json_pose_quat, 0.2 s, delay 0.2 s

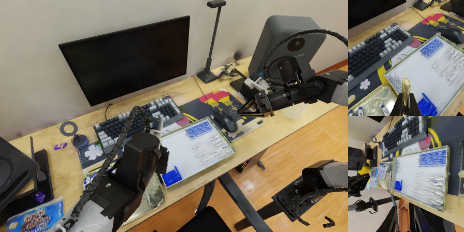R 281 -307 199, 43 69 -58, 5 -67 -74, 26. L 315 -9 174, 62 -55 -56, -67 -74 -2, 11. Camera 53 77 644, 56 -30 -77, -48 -88 0
{"right": {"position": [0.281, -0.307, 0.199], "rotation": [0.403, -0.887, 0.067, -0.215], "gripper": 0.026}, "left": {"position": [0.315, -0.009, 0.174], "rotation": [0.161, 0.822, -0.324, 0.440], "gripper": 0.011}}

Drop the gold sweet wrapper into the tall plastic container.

{"right": {"position": [0.289, -0.250, 0.195], "rotation": [0.482, -0.856, 0.050, -0.179]}, "left": {"position": [0.303, -0.064, 0.178], "rotation": [0.215, 0.785, -0.392, 0.428], "gripper": 0.007}}
